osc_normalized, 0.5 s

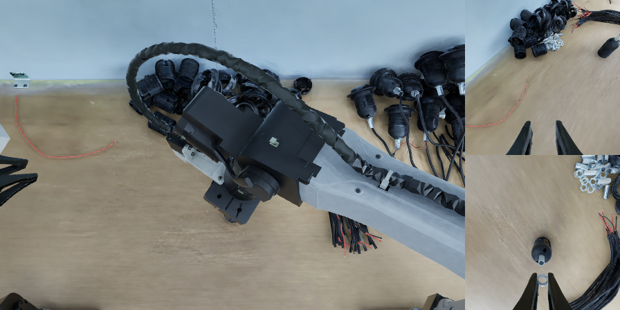R 206 -4 135, 10 20 -97, 84 -53 -3, 13. L 224 298 169, 49 -59 -64, -77 -64 1, 26. Camera 54 -5 687, 35 0 -93, 0 -100 0

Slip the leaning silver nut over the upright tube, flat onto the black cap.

[-0.009, -0.007, -0.065, -0.005, -0.002, -0.002, 0.83, 0.000, 0.000, 0.000, 0.000, 0.000, 0.000, 0.45]
